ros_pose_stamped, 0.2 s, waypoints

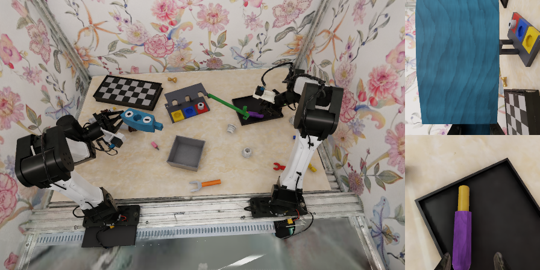R 425 -319 62, 28 55 -78, 94 -34 10, 42. L 342 266 172, 60 -80 -3, -2 3 -100, 24. Camera -183 -39 834, 53 0 -85, -5 -100 -3
right_pose: {position: {x: 0.4255, y: -0.3190, z: 0.0624}, orientation: {x: -0.762, y: -0.557, z: -0.295, w: 0.147}}
right_gripper: {position: 0.0417}
left_pose: {position: {x: 0.3420, y: 0.2657, z: 0.1716}, orientation: {x: -0.229, y: 0.682, z: -0.659, w: 0.219}}
left_gripper: {position: 0.0244}

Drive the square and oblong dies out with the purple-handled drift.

right_pose: {position: {x: 0.4256, y: -0.3187, z: 0.0607}, orientation: {x: -0.763, y: -0.557, z: -0.292, w: 0.149}}
right_gripper: {position: 0.0416}
left_pose: {position: {x: 0.3420, y: 0.2657, z: 0.1716}, orientation: {x: -0.228, y: 0.682, z: -0.659, w: 0.220}}
left_gripper: {position: 0.0000}
